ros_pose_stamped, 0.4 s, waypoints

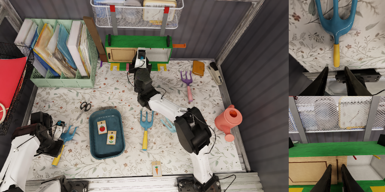R 570 -35 272, 100 -1 8, -1 -100 -4, 23. L 163 360 79, -8 9 -99, -25 -97 -7, 41. Camera 12 -1 908, 46 -7 -89, -4 -100 5
right_pose: {position: {x: 0.5698, y: -0.0353, z: 0.2724}, orientation: {x: -0.677, y: 0.018, z: -0.735, w: 0.011}}
right_gripper: {position: 0.0225}
left_pose: {position: {x: 0.1633, y: 0.3600, z: 0.0793}, orientation: {x: -0.991, y: 0.124, z: 0.044, w: 0.040}}
left_gripper: {position: 0.0409}

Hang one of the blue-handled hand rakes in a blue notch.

right_pose: {position: {x: 0.5713, y: -0.0359, z: 0.2511}, orientation: {x: -0.700, y: 0.005, z: -0.714, w: -0.006}}
right_gripper: {position: 0.0218}
left_pose: {position: {x: 0.1606, y: 0.3626, z: 0.0435}, orientation: {x: -0.985, y: 0.119, z: 0.120, w: 0.020}}
left_gripper: {position: 0.0466}
